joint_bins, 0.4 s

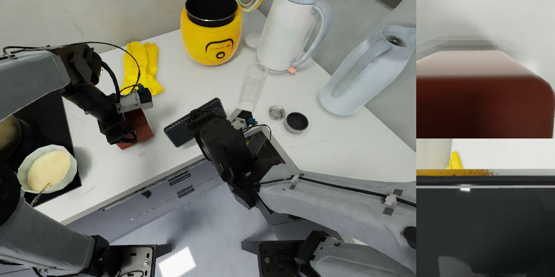R joints 45 86 31 29 19 88, 323 12 113, 84 36 -41, -30 -34 -89, 73. L joints 5 105 76 -60 14 68, 339 217 71, 5 -24 -97, -90 -44 7, 92. Camera 53 0 549, 46 -2 -89, -2 -100 1

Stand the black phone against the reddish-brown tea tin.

128 129 128 129 128 128 165 132 123 150 95 147 130 255
